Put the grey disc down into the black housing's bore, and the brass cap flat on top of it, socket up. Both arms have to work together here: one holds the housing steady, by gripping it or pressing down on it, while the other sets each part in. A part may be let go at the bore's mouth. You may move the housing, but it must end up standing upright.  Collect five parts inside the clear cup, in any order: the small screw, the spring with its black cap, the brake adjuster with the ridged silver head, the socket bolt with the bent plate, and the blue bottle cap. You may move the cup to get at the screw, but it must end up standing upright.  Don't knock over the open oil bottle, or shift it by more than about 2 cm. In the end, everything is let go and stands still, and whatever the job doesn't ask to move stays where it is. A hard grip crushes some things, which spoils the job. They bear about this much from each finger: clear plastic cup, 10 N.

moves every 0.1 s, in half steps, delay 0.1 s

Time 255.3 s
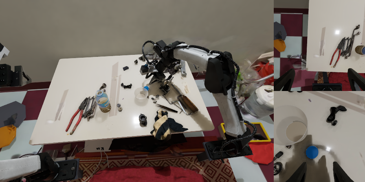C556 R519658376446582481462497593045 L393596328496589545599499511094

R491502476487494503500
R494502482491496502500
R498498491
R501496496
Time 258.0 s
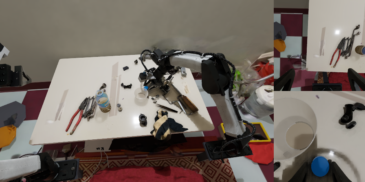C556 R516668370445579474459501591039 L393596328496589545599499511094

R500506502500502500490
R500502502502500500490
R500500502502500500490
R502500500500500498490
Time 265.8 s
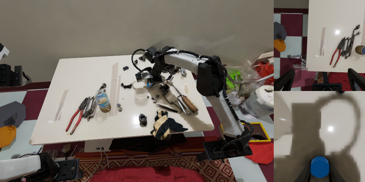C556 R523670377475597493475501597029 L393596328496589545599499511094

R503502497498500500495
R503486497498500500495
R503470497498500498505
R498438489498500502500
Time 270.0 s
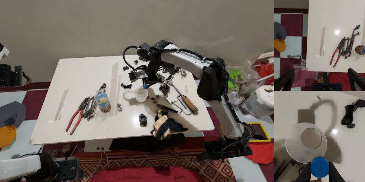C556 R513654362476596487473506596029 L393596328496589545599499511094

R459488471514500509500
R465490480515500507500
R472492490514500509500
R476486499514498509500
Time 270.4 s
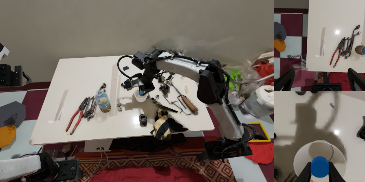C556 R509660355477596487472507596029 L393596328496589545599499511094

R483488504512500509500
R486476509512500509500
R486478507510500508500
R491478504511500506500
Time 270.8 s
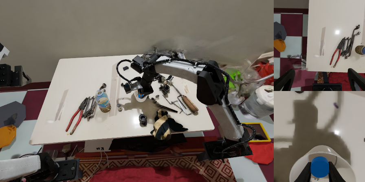C556 R508664354477597487472506596029 L393596328496589545599499511094

R493480503509498506500
R496480501509498504500
R495478503507498504500
R496484501507498504500
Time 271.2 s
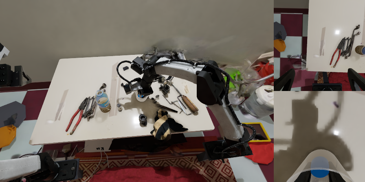C556 R508666354476596488472505596029 L393596328496589545599499511094

R496490501507498504500
R498488502507498504500
R498488500506498501500
R498488500
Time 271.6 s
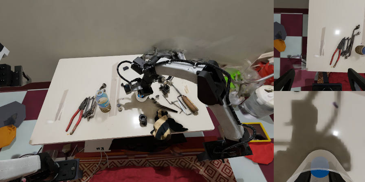C556 R508666354476596489472504596029 L393596328496589545599499511094

R498488500
R498488500
R498488500506498501514
R498488500506498501508
R500490500504500501505
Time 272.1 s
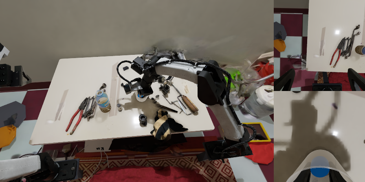C556 R507666354475596489472504596031 L393596328496589545599499511094

R506500499
R506498499
R506498499
R505498497
R505498497
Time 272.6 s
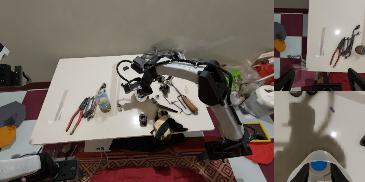C556 R506665354473596491471501596036 L393596328496589545599499511094

R505498497
R502498498
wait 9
R490492500500502500495
R480488500500506500495
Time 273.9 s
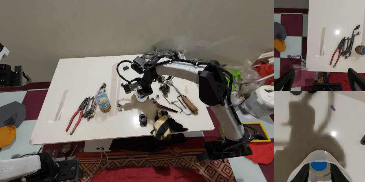C556 R507665354475596491472502596035 L393596328496589545599499511094

R473486502502504502490
R460494506503506505490
R462508506501506504490
R500500500500500500494
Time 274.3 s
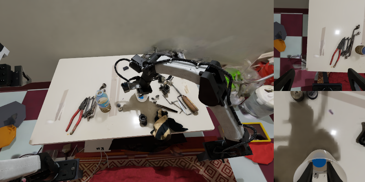C556 R506661353476597492474501597022 L393596328496589545599499511094

R500500500500500500500
hold
R491494506503500505500
R488492510503500507500
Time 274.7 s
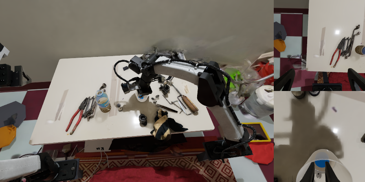C556 R507662352479597491475503597018 L393596328496589545599499511094

R486492509502500509500
R484492509504498509500
R481492510504498509500
R481492510504498509500
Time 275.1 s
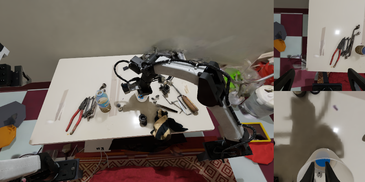C556 R507662352480598491475504597018 L393596328496589545599499511094

R483492511504498509500
R484492509504498509500
R486492507502500509500
R491494504501500506500
R494494501
R498494500
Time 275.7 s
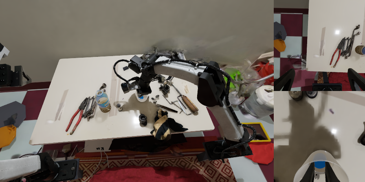C556 R506662353478597493475502597018 L393596328496589545599499511094

R498496500
R500496500
hold
hold
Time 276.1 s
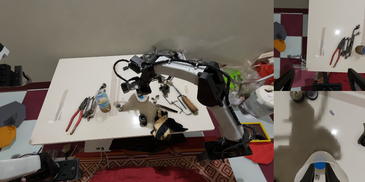C556 R505662353477597492475502597018 L393596328496589545599499511094

hold
R491500502500494500500
R483502503500488500500
R479508504500484500500
R489532496495484493500
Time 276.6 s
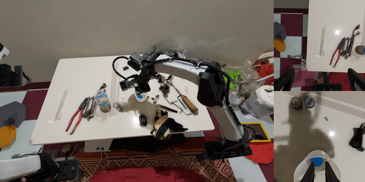C556 R502657355472596495473497596018 L393596328496589545599499511094

R501560484491486486500
R504568480490486481500
R502560480489484483500
R496550483491484486500
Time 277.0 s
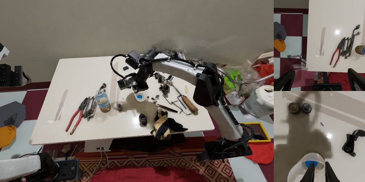C556 R500657357471596495468496595018 L393596328496589545599499511094

R503550476491486486500
R510552473489490485500
R512552472489492485500
R512550474489494485500
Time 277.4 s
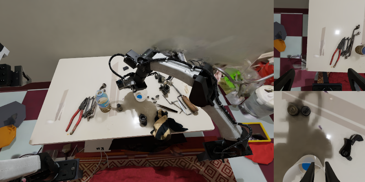C556 R497657358471595494464494593018 L393596328496589545599499511094

R511550476491496486500
R511550478491496486500
R510546480490496488500
R512540484492498488500
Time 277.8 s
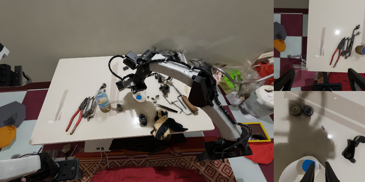C556 R498659356473596492462497592018 L393596328496589545599499511094

R510520492495500493500
R502496500
hold
hold
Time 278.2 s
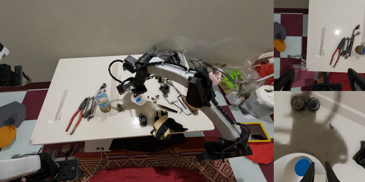C556 R499664354477597489461502592018 L393596328496589545599499511094

hold
R499498504
R498498502
R498498502
R500498502
R500498502
R498498502
R500498502
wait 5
R500496502
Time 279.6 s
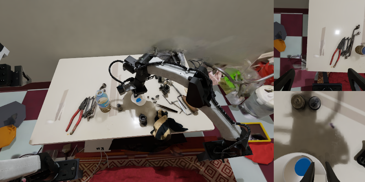C556 R499664354478597488461502592018 L393596328496589545599499511094

R500496502
R503484503502500502509
R506474501502500502509
R508462502499500504512
R507446504501500506508
R511428504500500508500
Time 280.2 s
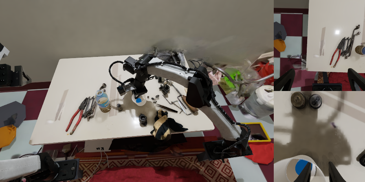C556 R500665353479597488461503592032 L393596328496589545599499511094

R518412504499500512500
R520400502499500514500
R522396503497500516500
R522422503496500511500
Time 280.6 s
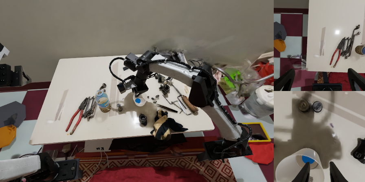C556 R500659353476596488461502592034 L393596328496589545599499511094

R518452500494500507500
R513468499495498505500
R511470496497498505500
R511470498
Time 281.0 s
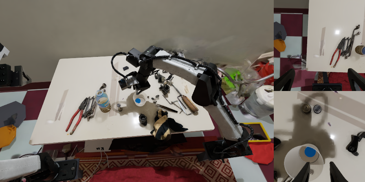C556 R501653354473596488461501592034 L393596328496589545599499511094

R511470498
R508470502
R506476501
R504488501
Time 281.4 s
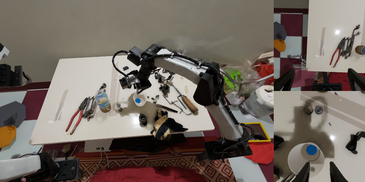C556 R502651353472595487461501592034 L393596328496589545599499511094

hold
hold
hold
hold
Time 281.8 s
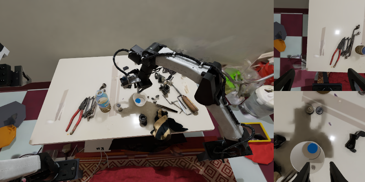C556 R503649353471595486461501592034 L393596328496589545599499511094

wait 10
R527476516507500504500
R555452530515498507500
R580466529516500503500
R584480528516500501500
R571504521515498499500
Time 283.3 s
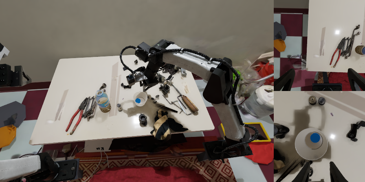C556 R511647355471595487461501592034 L393596328496589545599499511094

R566532514509496494500
R565542512508496491500
R565538512508498491500
R550522513509498494500
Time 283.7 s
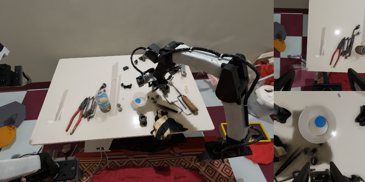C556 R524650356474596487461502592034 L393596328496589545599499511094

R534518511511498496500
R523520509511498498500
R522526505507498495500
R522524505507500495500
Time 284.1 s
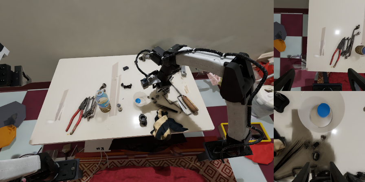C556 R529654356476596488461502592034 L393596328496589545599499511094

R519520506507500497500
R520520504507500497500
R519516506507500497500
R519512506507500497500
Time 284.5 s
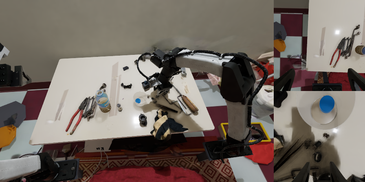C556 R531658355478597487461503592034 L393596328496589545599499511094

R517512506507500497500
R515508505507500497500
R513504505507500497500
R511500504507500497500
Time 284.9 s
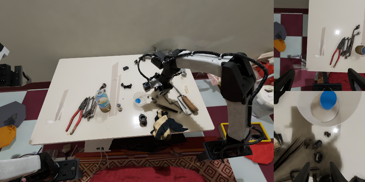C556 R532660356478597487461503592034 L393596328496589545599499511094

R511500504507500497500
R509498504
R507498504
R503500503
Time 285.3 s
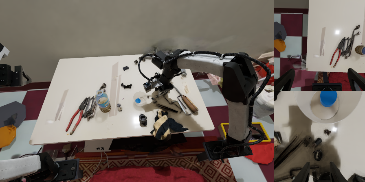C556 R533660356478597489461501592034 L393596328496589545599499511094

hold
hold
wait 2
R499516496498504500500
R499526494498506500500
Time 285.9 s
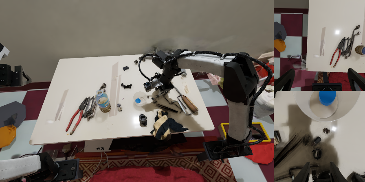C556 R533660357479597491461500592034 L393596328496589545599499511094

R499526494498506500500
R495524497500508500500
R492520500500508502500
R492522500500510500500
